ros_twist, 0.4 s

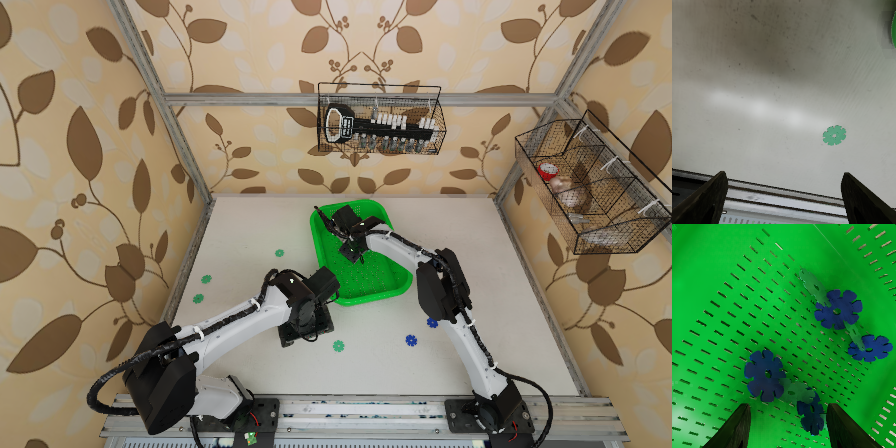R 481 3 32, 45 1 -90, 69 -63 34, 54. L 169 137 99, 5 -5 -100, 31 -95 6, 82. Camera -114 63 882, 64 0 -77, 0 -100 0

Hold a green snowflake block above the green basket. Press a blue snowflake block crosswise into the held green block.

right_twist: {linear: {x: -0.058, y: -0.016, z: 0.099}, angular: {x: 0.07, y: 0.03, z: -0.24}}
right_gripper: {position: 0.054}
left_twist: {linear: {x: -0.028, y: -0.089, z: -0.102}, angular: {x: 0.03, y: 0.07, z: 0.10}}
left_gripper: {position: 0.083}
